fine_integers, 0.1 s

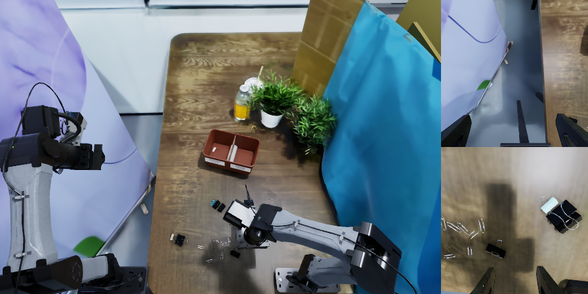R 108 -120 66, 4 8 -100, 7 -99 -8, 46. L 274 352 312, 46 0 -89, 0 -100 0, 92. Camera -111 -20 965, 55 -1 -84, 0 -100 1
10753,-12049,6624,-30615,-991,-619,4566,27424,35213,31205,-30513,58,-7391,9197

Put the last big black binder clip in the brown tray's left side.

9439,-8366,6673,-29628,5408,-215,4648,27440,35205,31233,-30506,67,-7413,9220
